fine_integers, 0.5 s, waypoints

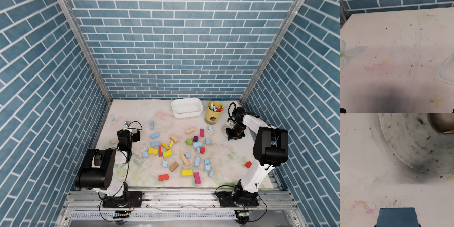R 341 -351 59, 2 -1 -100, 4 -100 1, 29. L 381 321 97, 91 13 -40, 9 -99 -11, 94. Camera -122 62 884, 64 -1 -77, 0 -100 1
34119,-35063,5936,31286,697,286,2933,38097,32054,9716,-25152,-285,-16307,9420

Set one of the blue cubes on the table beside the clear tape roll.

34703,-35485,4213,31321,222,575,1558,38099,32056,9722,-25150,-286,-16309,9420
